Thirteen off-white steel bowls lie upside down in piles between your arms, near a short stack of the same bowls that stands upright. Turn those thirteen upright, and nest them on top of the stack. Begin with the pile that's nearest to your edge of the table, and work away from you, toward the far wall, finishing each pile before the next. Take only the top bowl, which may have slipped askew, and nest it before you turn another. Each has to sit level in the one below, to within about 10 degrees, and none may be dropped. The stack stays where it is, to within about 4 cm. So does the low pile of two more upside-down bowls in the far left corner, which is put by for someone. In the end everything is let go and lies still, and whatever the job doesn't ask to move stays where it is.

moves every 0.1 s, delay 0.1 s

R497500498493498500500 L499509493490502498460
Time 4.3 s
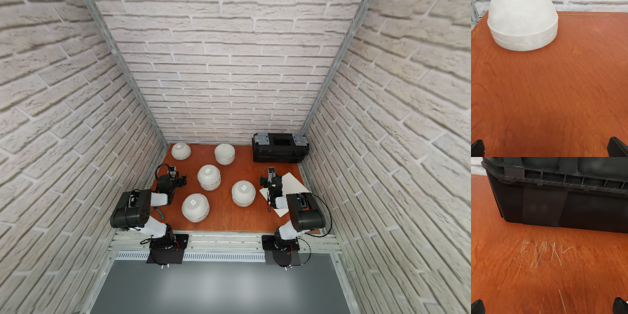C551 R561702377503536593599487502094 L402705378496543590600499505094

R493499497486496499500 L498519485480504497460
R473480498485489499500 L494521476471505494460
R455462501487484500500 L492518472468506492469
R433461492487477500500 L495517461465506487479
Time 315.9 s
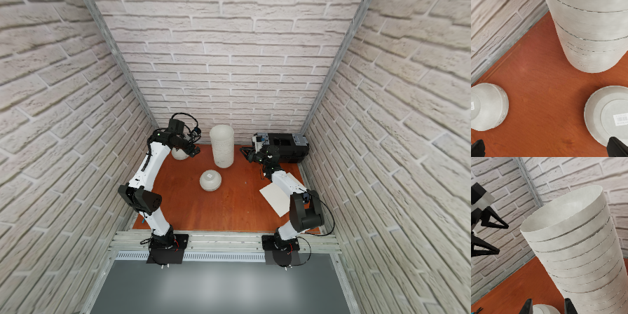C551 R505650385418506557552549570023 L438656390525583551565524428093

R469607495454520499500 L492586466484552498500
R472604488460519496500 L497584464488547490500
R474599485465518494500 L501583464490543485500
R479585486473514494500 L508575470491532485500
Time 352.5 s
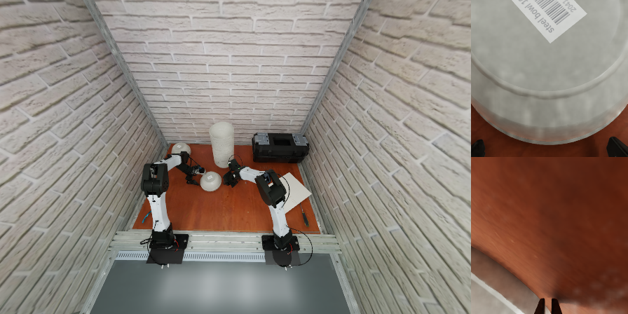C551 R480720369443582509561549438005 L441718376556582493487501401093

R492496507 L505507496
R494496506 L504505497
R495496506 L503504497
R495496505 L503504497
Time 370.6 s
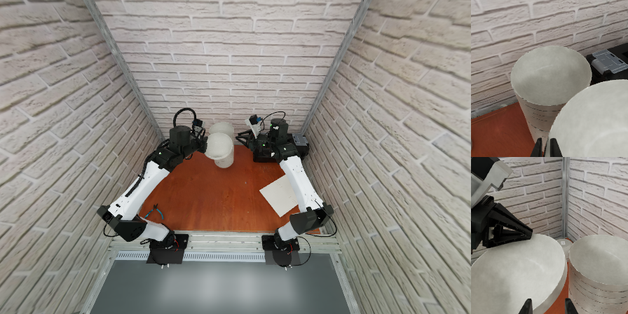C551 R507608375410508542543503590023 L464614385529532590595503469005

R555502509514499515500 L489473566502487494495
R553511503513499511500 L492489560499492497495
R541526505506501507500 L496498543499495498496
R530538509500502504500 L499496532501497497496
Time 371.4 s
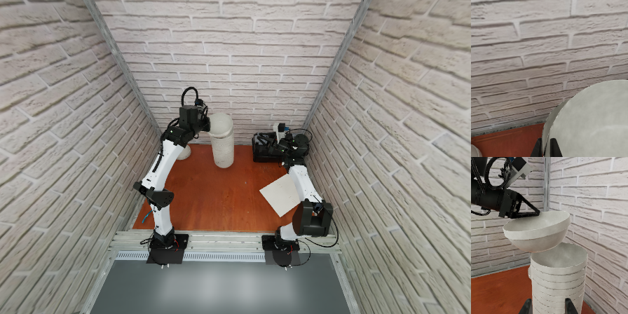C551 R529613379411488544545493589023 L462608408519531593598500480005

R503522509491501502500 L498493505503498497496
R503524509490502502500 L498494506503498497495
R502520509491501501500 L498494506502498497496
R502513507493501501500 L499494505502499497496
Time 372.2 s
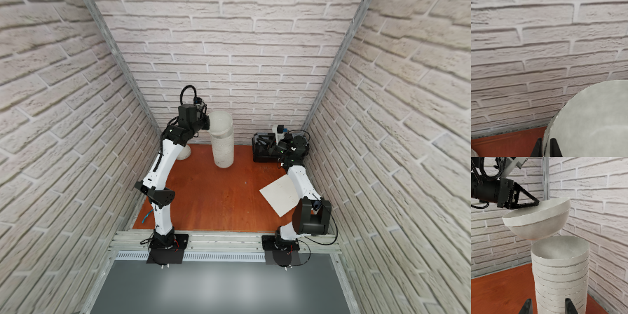C551 R529619381411490545545501589023 L462607410519529594598498481005

hold
hold
hold
hold
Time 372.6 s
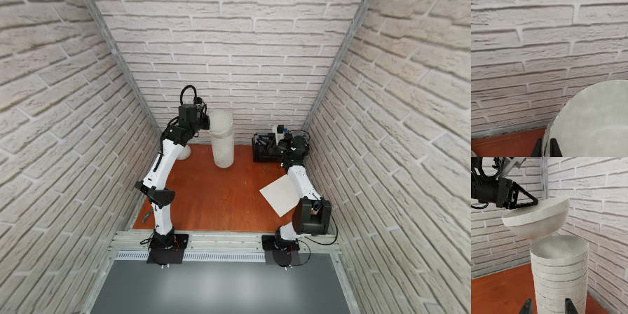C551 R529619381412490546546501589023 L462607410519529594598498481005

L500498498
L500497498
L500497498
L500504508500500498496
L501512519499499497496
L501520527498498496496
L503530534496497496496
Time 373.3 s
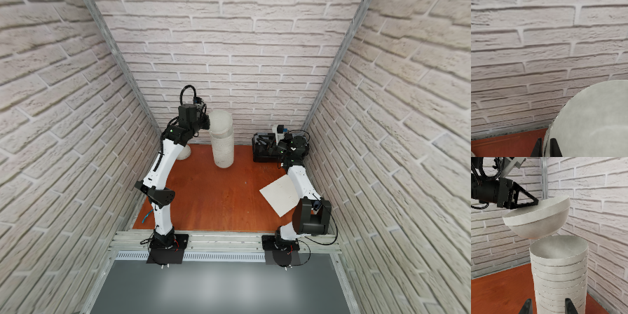C551 R529619381412490546546501589023 L461608413518528594598496483005

L504539530493498499496
L504541522491499501496
L502537514491499502496
L501537509490499502496
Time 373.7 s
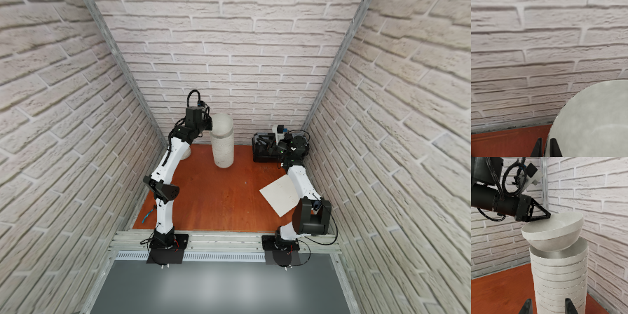C551 R529619381412490546546501589023 L462619420516534593599495485005

L501535507490500503496
L501536507490500504496
L501533507491500504496
L501528507492500504496
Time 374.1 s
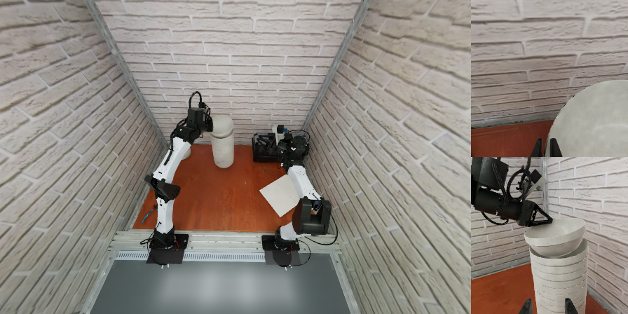C551 R529619381412490546546501589023 L462623421515538591599495486005

L501523505493500503496
L500518504494500503496
L499514502496500502496
L499510502497500502496
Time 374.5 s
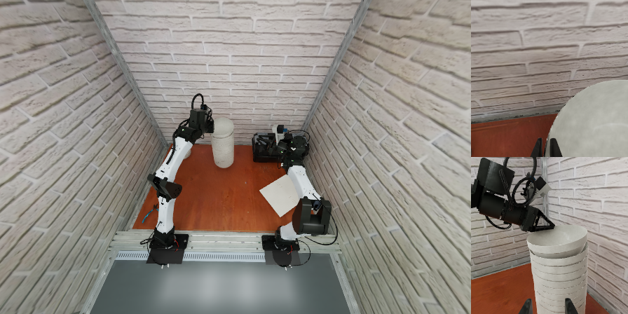C551 R529619381412490546546501589023 L463626422515541590599496486005

L499510502497500502496
L499509501497500502496
L499508501
L499506501
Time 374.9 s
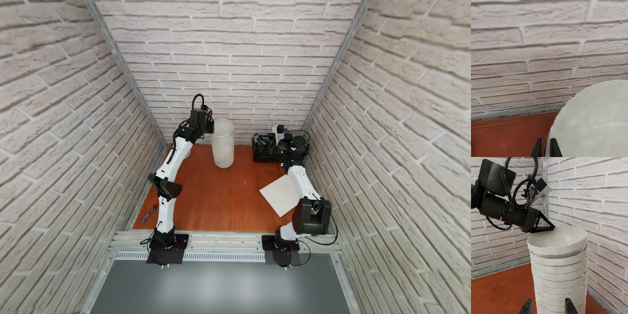C551 R529619381412490546546501589023 L463628422514542590599497486005

L499504500
L499503500
L500503500
L499503500
L499503500
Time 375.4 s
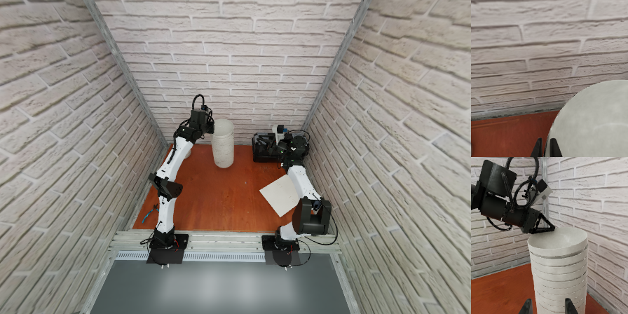C551 R529619381412490546546501589023 L463628422514543589599497486005

hold
L500502500
L500502500
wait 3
R500500500500500499540 L497497491499500500520
R500500500500500500540 L494493483499499500520
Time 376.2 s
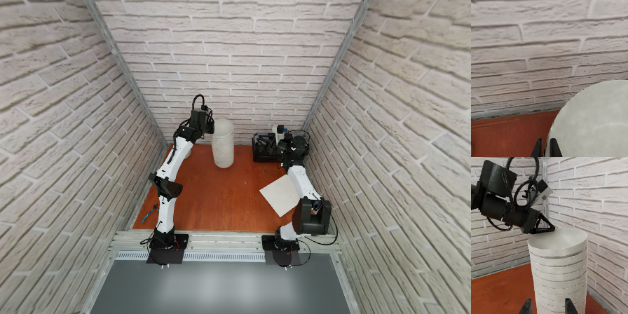C551 R529619381412490546546501589042 L463628422514543589599497486009

R500500500500500500540 L491482463498499501515
R500499500500500500531 L489466444
R500499500500500500521 L476457430
R500499499500500500506 L466454424
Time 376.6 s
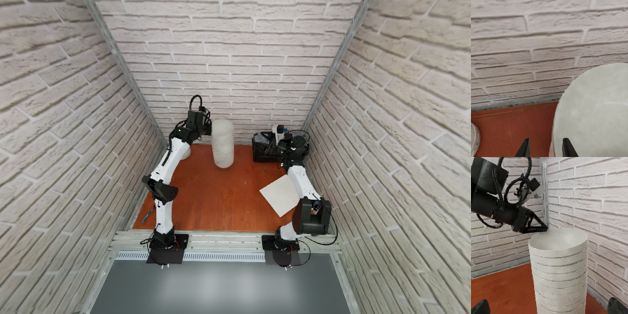C551 R529619381412490546546501589092 L458624411513546588599498486024

L449476435502497500500
L437500449500495501500
L431531463497493502500
L435543471497493501500
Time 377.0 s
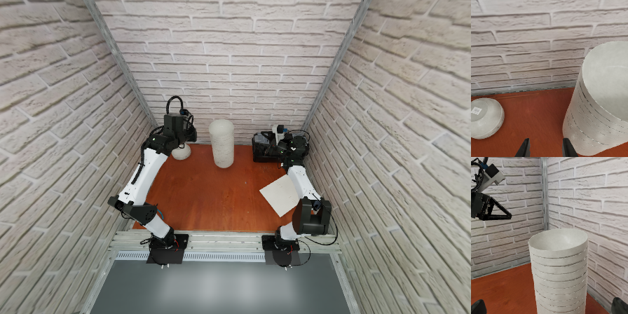C551 R529619381412490546546501589092 L437621391506547588600499494024

L445551471498496501500
L450550470500497500500
L456549470502497500500
L461549471503497500500
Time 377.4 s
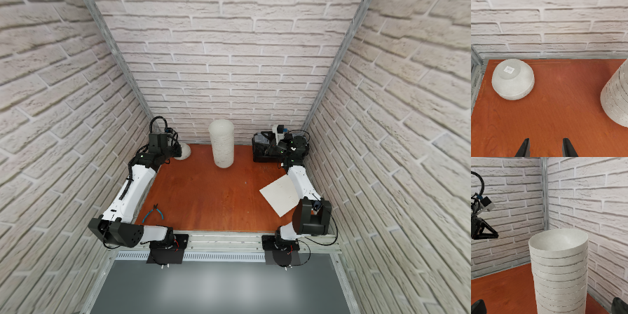C551 R529619381412490546546501589092 L416644380497556583600501503024

L470545478503498500500
L476539484502498499500
L485528493502499499500
L490522497502500499500
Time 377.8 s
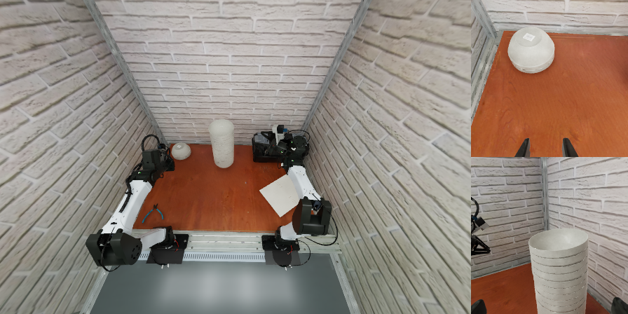C551 R529619381412490546546501589092 L405661373492560580600501510024

L497510500503501500500
L500502500504501500500
L503496501504502500500
L503497500503502500500
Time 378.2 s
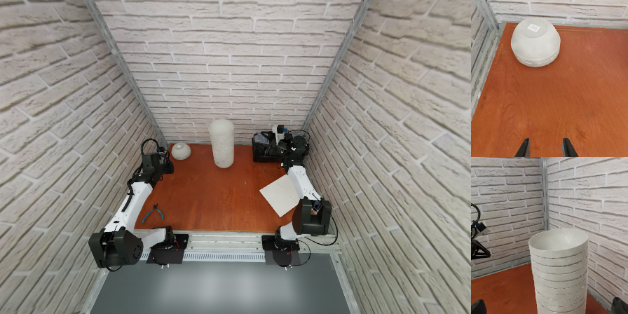C551 R529619381412490546546501589092 L403664373492560580600501510024

L503499499
L503499499
L502499498
L502499498
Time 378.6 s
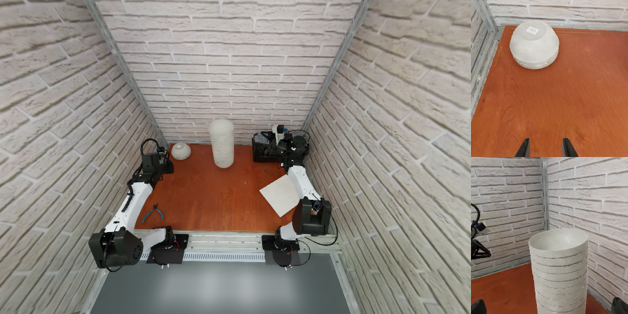C551 R529619381412490546546501589092 L403664373492559580600501509024

L502499499
hold
hold
hold
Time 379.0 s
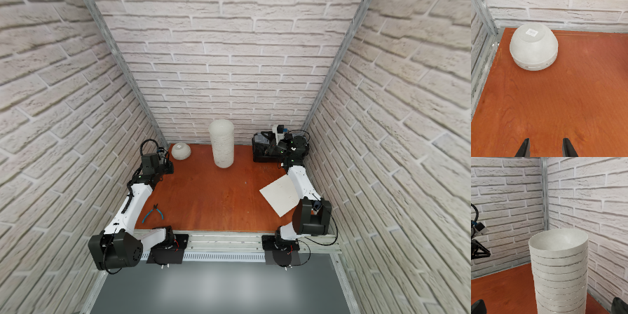C551 R529619381412490546546501589092 L404663373493558581600500509024

hold
hold
hold
hold
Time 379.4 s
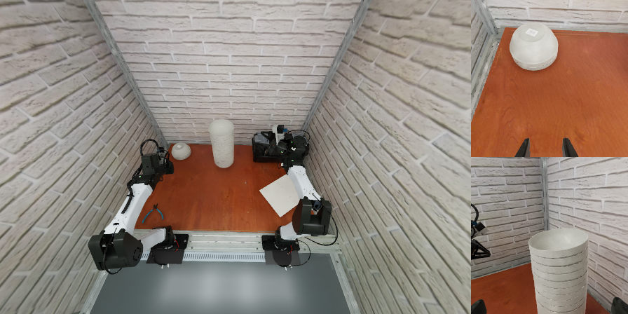C551 R529619381412490546546501589092 L404663373493558581600500509024

hold
hold
hold
hold
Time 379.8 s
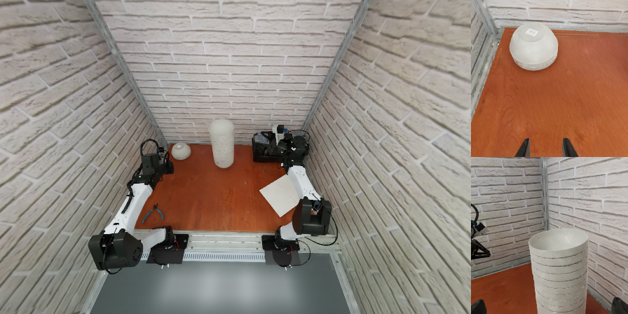C551 R529619381412490546546501589092 L404663373493558581600500509024

hold
hold
